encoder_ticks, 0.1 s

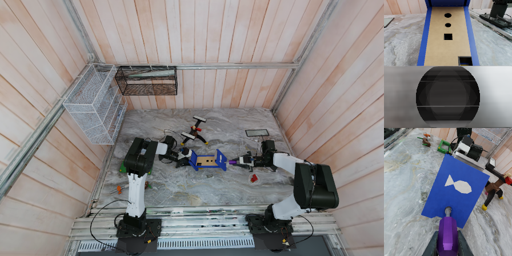R joints -5 89 41 -26 -67 -98, 273 -173 102, 18 91 -37, 93 -3 38, 22. L joints -16 126 67 -21 71 79, 319 48 20, -20 -92 -32, -98 21 1, 20. Camera -117 59 880, 63 -1 -78, -2 -100 0
1992,3062,2514,1747,1280,934,22,1869,3480,2812,1814,2857,2942,20

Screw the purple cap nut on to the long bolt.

2009,3060,2499,1800,1285,980,9,1869,3480,2812,1814,2857,2942,6
